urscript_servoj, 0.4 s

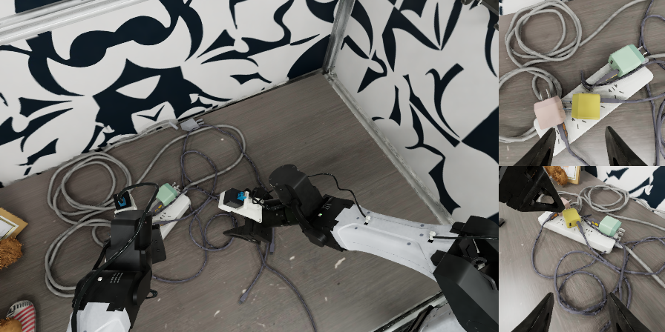R joints 20 100 53 9 -33 -22, 392 -68 102, 44 74 -52, 86 -52 -1, 60. L joints -29 107 79 -27 -18 -14, 443 127 107, 62 2 -78, -12 -98 -13, 56. Camera 164 -9 776, 43 -20 -88, -45 -89 -1
servoj([0.3457, 1.7397, 0.9238, 0.1637, -0.5721, -0.3768]) # right
rq_move(95) # right
servoj([-0.5064, 1.8683, 1.3739, -0.4766, -0.3200, -0.2499]) # left
rq_move(104) # left

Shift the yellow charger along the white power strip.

servoj([0.3457, 1.7447, 0.9241, 0.1638, -0.5721, -0.3769]) # right
servoj([-0.4883, 1.9152, 1.3514, -0.3845, -0.2799, -0.2240]) # left
